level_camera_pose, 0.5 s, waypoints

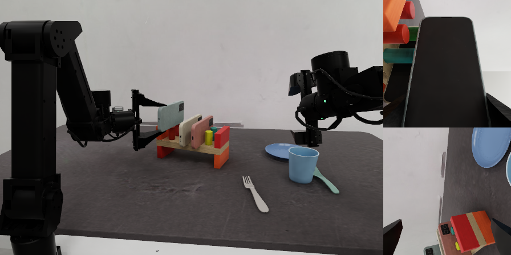R 251 151 669, -10 34 93, 5 94 -34, 87. L -88 192 775, 89 3 46, 3 -100 0, 74. Camera 346, 0 27 96, 100 0 0
R563538417490534593505594466087 L478548444589503546503400500074

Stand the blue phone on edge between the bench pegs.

L479547443588499547499400499033
